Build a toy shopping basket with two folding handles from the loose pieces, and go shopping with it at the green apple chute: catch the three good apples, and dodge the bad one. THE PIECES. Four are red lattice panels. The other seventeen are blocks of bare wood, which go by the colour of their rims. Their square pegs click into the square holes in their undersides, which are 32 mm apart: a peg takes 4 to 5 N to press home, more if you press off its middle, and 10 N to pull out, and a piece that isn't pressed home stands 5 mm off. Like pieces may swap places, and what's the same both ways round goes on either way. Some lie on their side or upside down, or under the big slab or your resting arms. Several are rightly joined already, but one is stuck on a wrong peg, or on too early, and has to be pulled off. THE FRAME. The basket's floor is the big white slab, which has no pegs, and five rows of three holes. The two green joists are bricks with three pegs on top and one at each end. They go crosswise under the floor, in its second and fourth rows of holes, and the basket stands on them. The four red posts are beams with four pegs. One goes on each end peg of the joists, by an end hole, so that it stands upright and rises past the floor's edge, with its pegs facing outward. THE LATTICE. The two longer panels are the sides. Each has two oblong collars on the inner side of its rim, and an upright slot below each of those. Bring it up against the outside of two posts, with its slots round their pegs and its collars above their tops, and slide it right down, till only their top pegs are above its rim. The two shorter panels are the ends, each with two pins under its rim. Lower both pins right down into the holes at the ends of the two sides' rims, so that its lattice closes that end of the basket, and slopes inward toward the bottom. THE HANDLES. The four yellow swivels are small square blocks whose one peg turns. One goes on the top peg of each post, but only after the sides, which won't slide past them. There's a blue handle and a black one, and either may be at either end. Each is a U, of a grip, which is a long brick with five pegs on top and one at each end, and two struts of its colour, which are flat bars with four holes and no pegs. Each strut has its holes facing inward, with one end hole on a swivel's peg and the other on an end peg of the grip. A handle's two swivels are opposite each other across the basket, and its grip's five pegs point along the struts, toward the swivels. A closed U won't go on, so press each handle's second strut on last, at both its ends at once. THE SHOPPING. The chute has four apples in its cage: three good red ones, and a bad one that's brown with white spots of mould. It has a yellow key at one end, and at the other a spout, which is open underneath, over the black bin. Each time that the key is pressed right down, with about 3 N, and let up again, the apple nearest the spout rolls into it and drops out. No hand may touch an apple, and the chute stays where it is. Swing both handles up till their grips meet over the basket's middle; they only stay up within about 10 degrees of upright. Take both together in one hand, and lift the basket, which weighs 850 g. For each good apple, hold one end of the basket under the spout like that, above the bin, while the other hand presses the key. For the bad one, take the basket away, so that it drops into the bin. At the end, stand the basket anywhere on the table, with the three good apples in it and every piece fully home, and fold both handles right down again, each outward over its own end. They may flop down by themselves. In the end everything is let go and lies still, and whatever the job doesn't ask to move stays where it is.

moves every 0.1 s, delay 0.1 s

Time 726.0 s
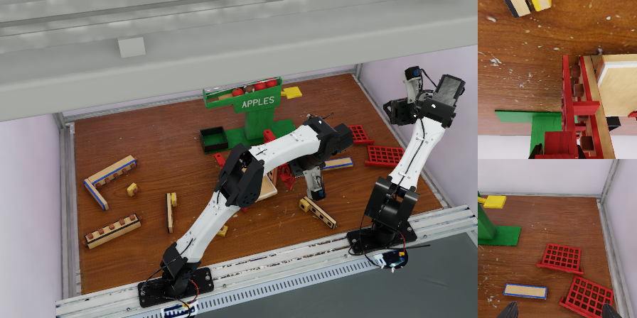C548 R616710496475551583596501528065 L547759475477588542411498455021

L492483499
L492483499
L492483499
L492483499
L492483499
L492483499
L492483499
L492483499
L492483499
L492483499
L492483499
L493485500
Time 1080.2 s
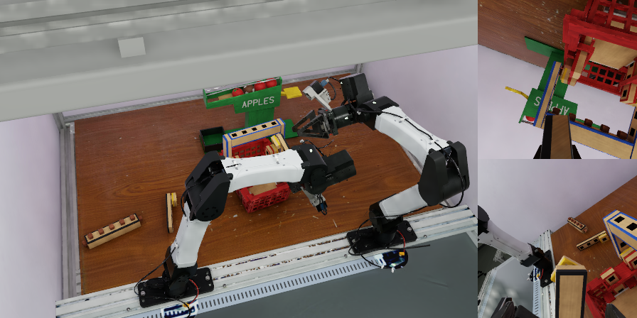C548 R543715473405520476493560580070 L544738460489560579414535462015

R496495501504498503500 L499483501507500497490
R496495501505498503500 L499484501506500497490
R496495501504498502500 L499483500506500497490
R496495501504498502500 L499483500506501497490
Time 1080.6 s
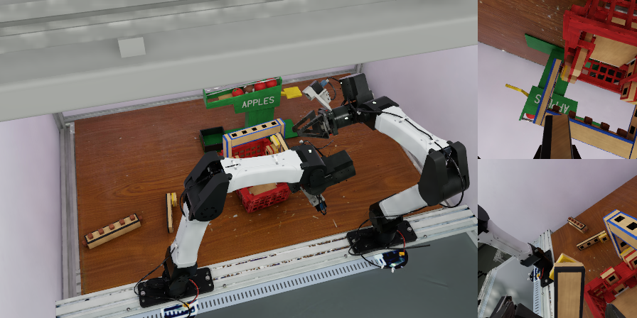C548 R543715473405520476493560580070 L544738460488559580414535462015

R496495501504498503500 L499483500506501497490
R496495501505498503500 L499483501506500497490
R496495501505498503500 L499483501506500497490
R496494501505498503500 L499484501506500497490
R496495501505498503500 L499484501505500497490
R496495501505498503500 L499484501505500497490
R496495501505498503500 L499484501505500497490
R496495501505498503500 L499484501505500497490
R496495501505498503500 L499484501505500497490
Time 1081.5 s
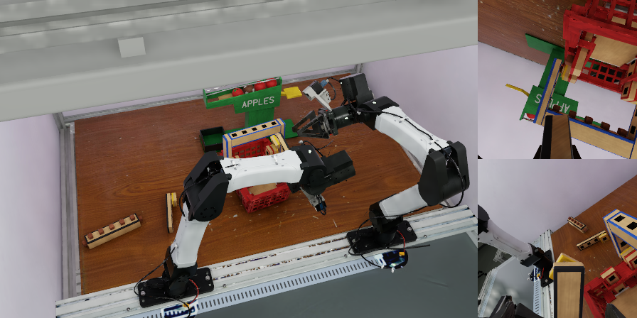C548 R543715473405520476493560580070 L544737460489559580414535462015

R497495500504498502500 L499485500505500497490
R497496500503499502500 L500488500504500498490
R498497501 L501493500503500499490
R499497501 L501498501
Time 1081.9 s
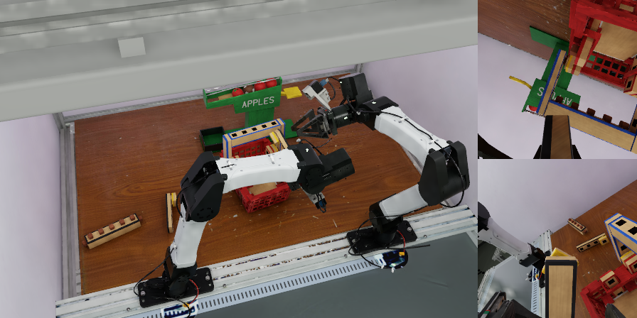C548 R542714473405520476491557581070 L543734460490556582415538464015

L501499501
hold
hold
R495501498
R491503497499501500500
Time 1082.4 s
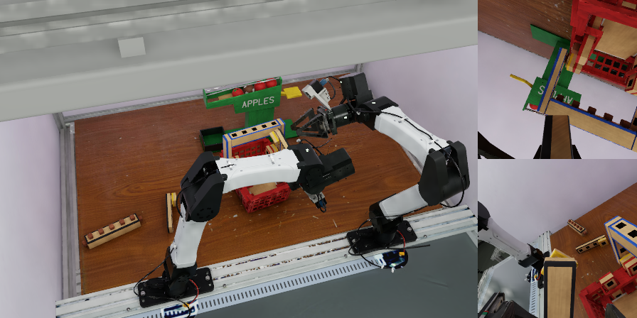C548 R542714473405519476491556582070 L543733460490555583415539464015

R484506495
R481506497500503500500
R485502501501504500500
R486500504501505500500
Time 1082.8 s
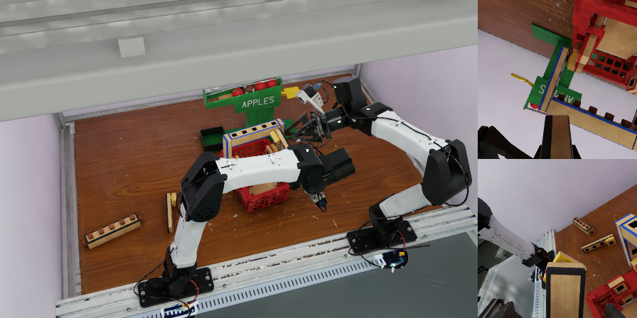C548 R538716470406519472488558581070 L544733460490555583415539464015

R487500505501505500500
R486502503501505500500
R489504505500505499500
R490504506500505499500
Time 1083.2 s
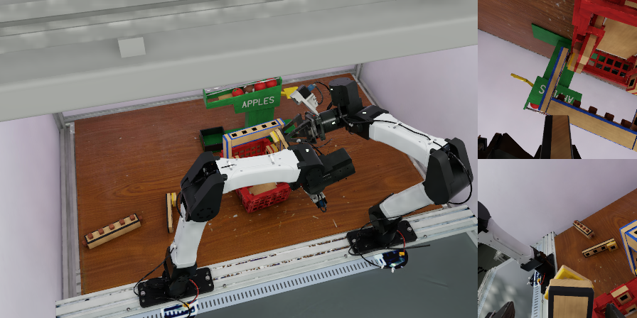C548 R534716469405518473488557581070 L544733460490555583415539464015

R491504507500504499500
R490505505500504499500
R490506505500504499500
R490505504500504499500
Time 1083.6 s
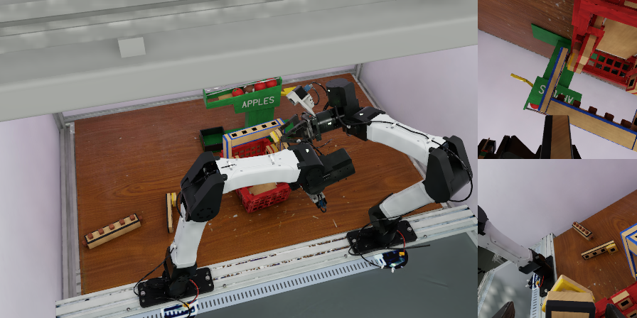C548 R531716468405518474488557582070 L544733460490555583415539464015

R493505506500504499500
R495504506500504499500
R497504507500504499500
R498504506499503499500
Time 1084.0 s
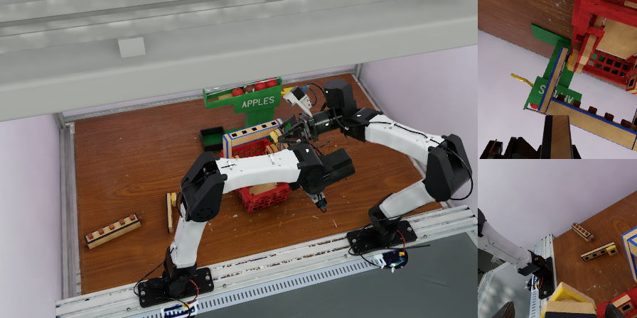C548 R530716468405518474488556582070 L544733460490555583415539464015

R498505505499503499500
R498505505499503498500
R498505505499503498500
R498504505500503499500
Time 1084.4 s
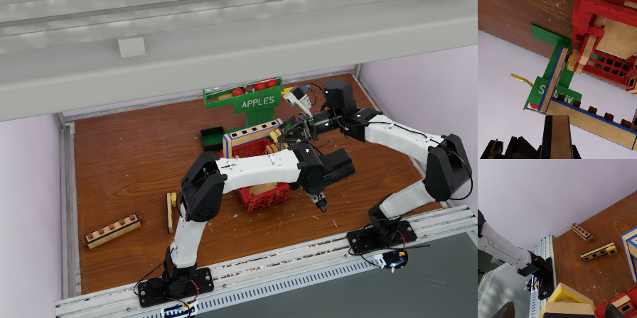C548 R530716468405518474488556582070 L544733460490555583415539464015

R499504505500503499500
R499504505500503499500
R499504505500503499500
R499504505500503499500
R499504505500503499500
R499503504499503499500
R499502503
R499501502
hold
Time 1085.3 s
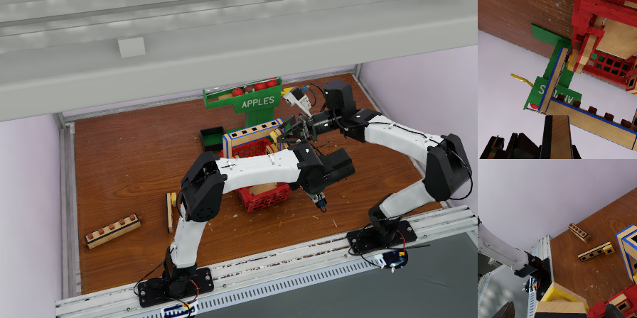C548 R529717469405518476491557582070 L544733460490555583415539464015

hold
hold
hold
R500500500500500499460
R500500500500500500460
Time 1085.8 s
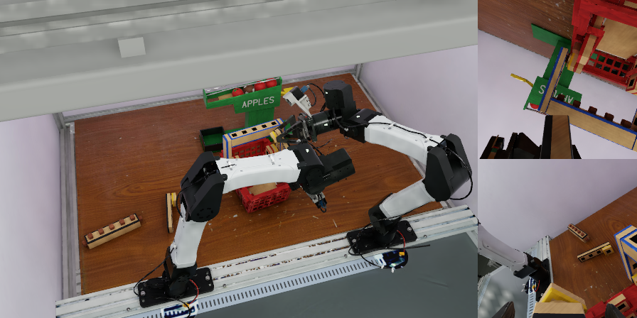C548 R529717470404518477491557582062 L544733460490555583415539464015

R500500500500500500460
R500500500500500499460
R500500501500500499460
R500500501500500499460
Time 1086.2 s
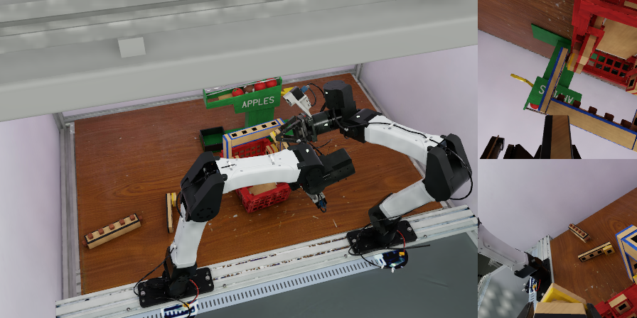C548 R529717469405518476491557582040 L544733460490555583415539464015

hold
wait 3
R500500501507498502490
R500500501513495505490
R500500500517493507490
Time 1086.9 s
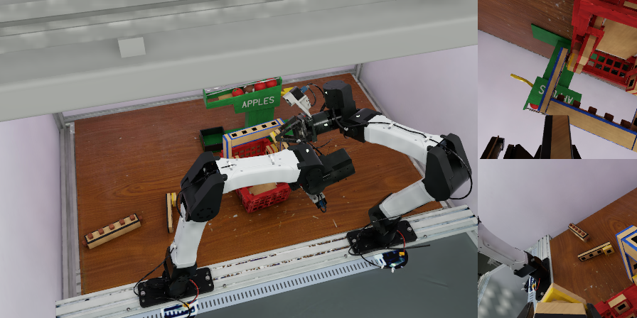C548 R529717469405518476490555583040 L544734460490555583415539464015

R500499500518492508490
R500499499514494506490
R500499500509496504490 L501498500
R500499500505498502490 L501498500
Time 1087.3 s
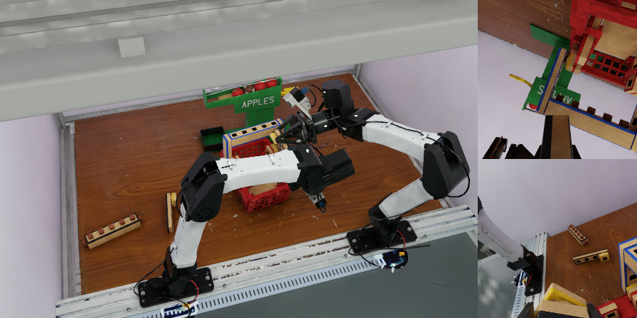C548 R529717469405517472482542589040 L543734460490555583415539464015

R500499500503499502490 L501498501
R501499500502499501514 L502498501
R501499500501499501510 L502498501
R501499500501499501509 L502498500
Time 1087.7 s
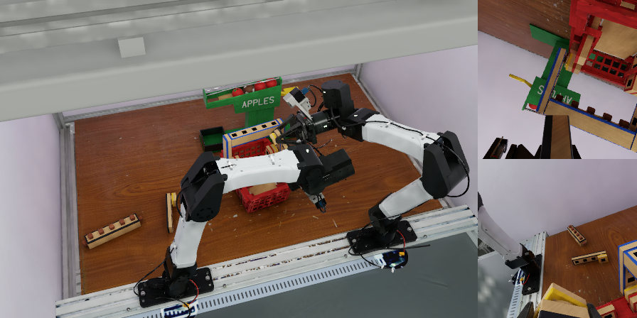C548 R529717469406517472480540590046 L543734460490555583415538464015

R501498500 L502498500
R501497499 L502498500
R501496499 L501498501
R501496500495502499500 L502498501
R501497500490504497500 L502498501
R501497500485507495500 L501498500
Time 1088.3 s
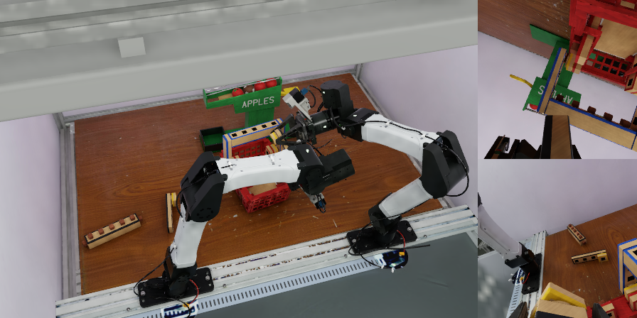C548 R529718469406518472481541589050 L543734460490555583415538464015

R501496500483508494500 L501498500
R502495499482508494500 L501498500
R502494499483508494500 L501498500
R502493499488506496500 L501498500
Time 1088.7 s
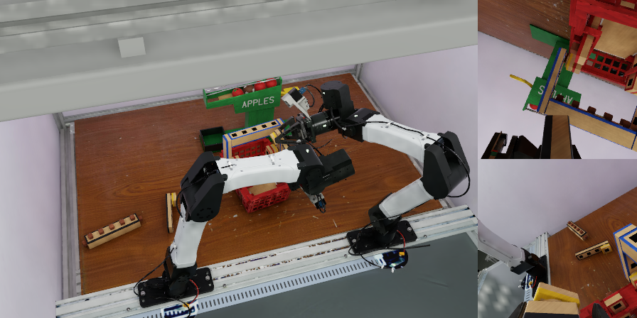C548 R529719470405520476491556582050 L543734460490555583415538464015

R501492499493504499500 L501498501
R501492499497503500500 L501498501
R501491499 L501498500
R501491499500502502460 L501498500
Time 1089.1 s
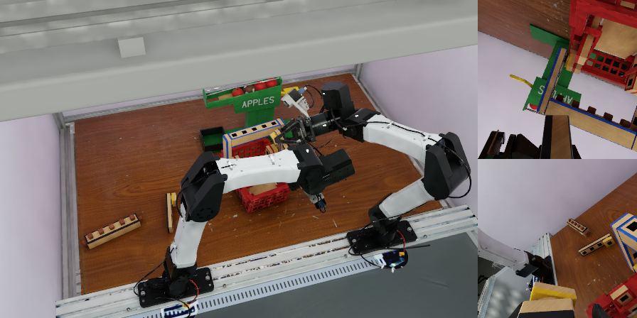C548 R529719470405521477496563577050 L543734460490555583415538464015

R501491499501501502460 L501498500
R500493504501503501468 L501498500
R500494503500503501468
R500493503500503501468
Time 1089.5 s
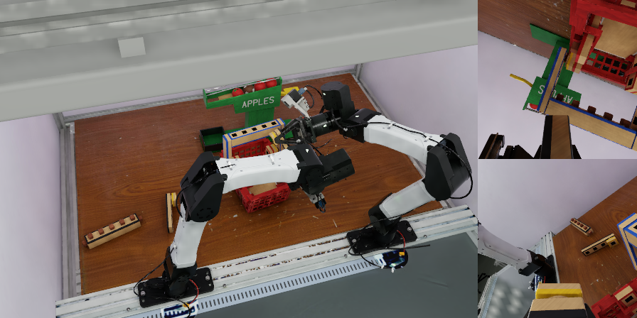C548 R529719468405521475494563577032 L543734460490555583415538464015

R500493503500503501490
R500493504500503501490
R500493504500503501490
R501493504500503501490
R500494504500503501490
R500494504500503501490
R500494503500503501490
R500494504500503501490
R500494504500503501490
R500494504500503501490
R500494504500503501490
R500494504503502502490
R500494504506500504490
R500494503509498505490
R500494502511497506490
R500495502509498505490
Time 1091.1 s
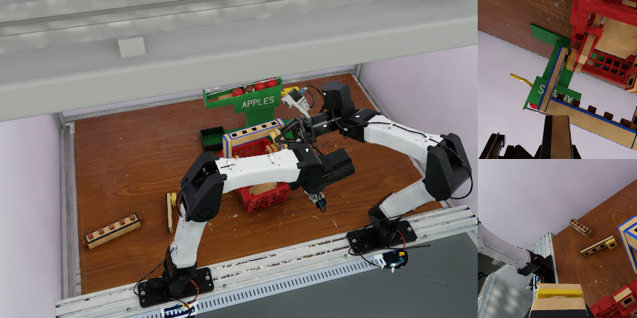C548 R529718468405520475492560579032 L543733460490555583415538464015

R500496503508499504490
R500496503507499504490
R500496503506499504490
R500496503506499504516
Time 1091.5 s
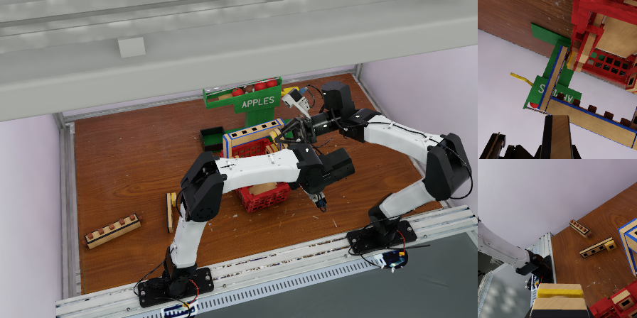C548 R529718468405520475491559580031 L543733460490555583415539464015

R500496503506499504516
R500496503506499504514
R500497502505499503500 L498502500
R500498501504498502500 L497503500
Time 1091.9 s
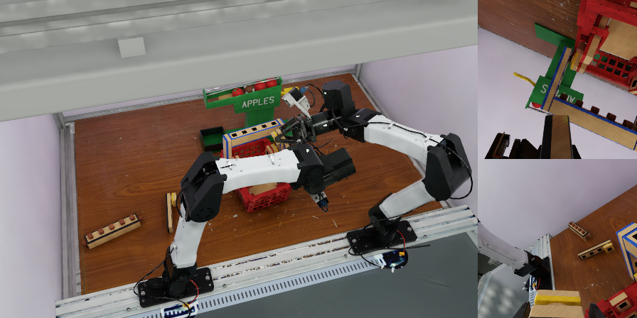C548 R529717469405519476491557582045 L545733460491554583416541465015

R500499500503498502500 L496503500
R500499499501499501500 L496503500
R501498499499500500500 L496503500
R501498499 L496503500
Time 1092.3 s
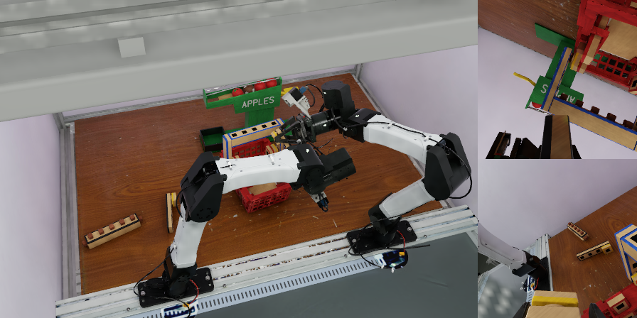C548 R529718469405519476491556582045 L545733460491554583416541465015

R501497499 L496503500
R501497498 L496503500
R501497498 L496503500
R501497498499499501460 L497503500
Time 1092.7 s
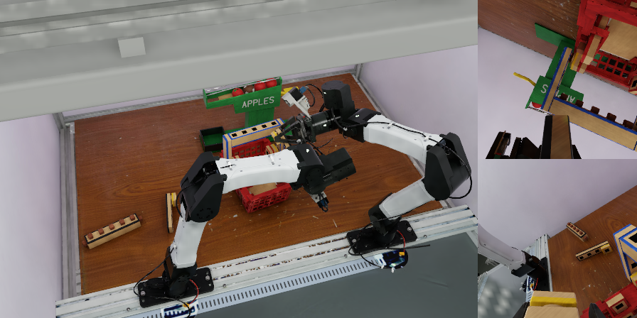C548 R529718470405520477492556582045 L545733460491554583416541465015

R501497498499499501460 L497503500
R501499501499501500470 L497502500
R501499501499501500470 L497502500
R501499501500501500470 L498502500
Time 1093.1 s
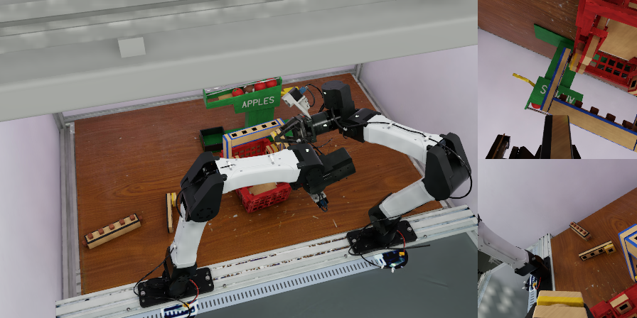C548 R529717469405519475490556582031 L544733460491555583416540465015

L498502500
L497502500
L497502500
L498502500
L498502500
L498502500
L498502500
L498502500
L497502500
L498502500
L498502500
L498502500
L498502500
L498502500
L498502500
L498502500
L499502500
L499502499
L499502499
L499502500
L498502500
L498502500
L499502499
L499502499
L499502499
L501497502501499498490
L503491504503499495490
L503492503503499495520
L503492502503499496520
L503493502503499496517
R499500494500497501490 L503493502502500497500
